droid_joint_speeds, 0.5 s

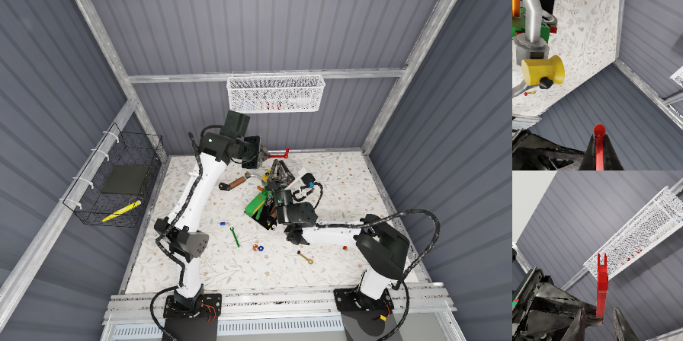R joints 55 102 57 83 43 17, 350 -9 366, 89 7 45, 38 -68 -63, 26. L joints -27 111 136 -70 24 -107, 387 26 361, 38 -66 -65, 80 -12 59, 7. Camera -118 74 898, 64 -1 -77, -3 -100 -1

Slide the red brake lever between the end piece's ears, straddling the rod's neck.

[-0.06, 0.01, 0.10, -0.12, -0.05, 0.05, 0.73, 0.00, 0.00, 0.00, 0.00, 0.00, 0.00, 1.00]
